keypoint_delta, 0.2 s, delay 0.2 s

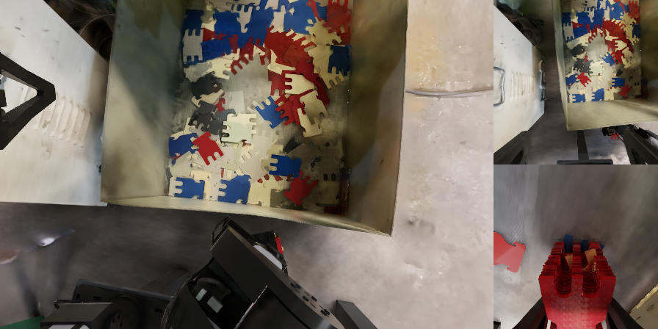R -14 731 -92, 0 100 0, -21 0 98, 54. L -240 212 110, 10 89 44, 99 -3 -16, 92. Camera 803, -8 98 17, 100 8 0

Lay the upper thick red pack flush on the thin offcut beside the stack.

R497465474509501522481498488 L500500500
